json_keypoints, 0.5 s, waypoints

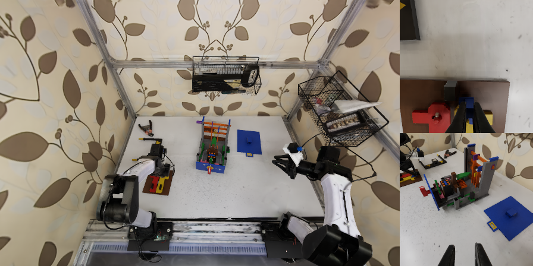R 245 -262 241, 57 70 -43, 78 -63 0, 20. L 284 284 32, 27 -3 -96, -9 -100 1, 9. Camera -127 70 889, 63 1 -78, 1 -100 -1
{"right": {"points": [177.1, -345.9, 293.1, 229.4, -249.0, 241.3, 260.8, -274.5, 241.1]}, "left": {"points": [251.0, 287.6, 147.3, 282.5, 269.1, 32.1, 285.2, 298.0, 31.8]}}

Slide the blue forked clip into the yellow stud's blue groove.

{"right": {"points": [177.0, -345.8, 293.1, 229.1, -248.8, 241.1, 261.0, -274.7, 240.9]}, "left": {"points": [246.6, 288.2, 147.2, 277.3, 263.2, 32.0, 281.3, 305.0, 31.7]}}
